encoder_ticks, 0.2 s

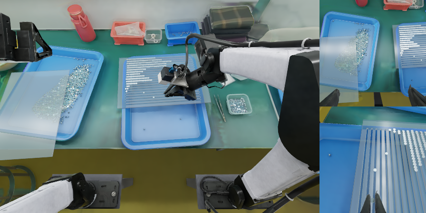R joints 13 108 66 -38 -48 -80, 315 -25 63, -7 76 -65, 99 12 4, 5. L joints 14 77 100 -84 7 11, 276 275 311, 49 0 -87, 1 -100 1, 92. Camera 50 1 552, 40 0 -91, 0 -100 0
2196,3281,2794,1615,1498,1136,5,2202,2927,3180,1090,2131,2176,92

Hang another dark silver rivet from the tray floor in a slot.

2187,3277,2789,1631,1456,1178,1,2202,2927,3180,1090,2131,2176,92
